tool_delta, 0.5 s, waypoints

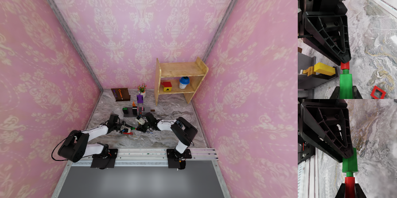R -99 822 300, -83 55 -7, 27 51 82, 13. L -157 821 306, 88 48 7, -20 49 -85, 18. Camera 898, 0 79 62, 100 0 0

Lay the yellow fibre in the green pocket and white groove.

R502500497500500500519 L500500500500500500485
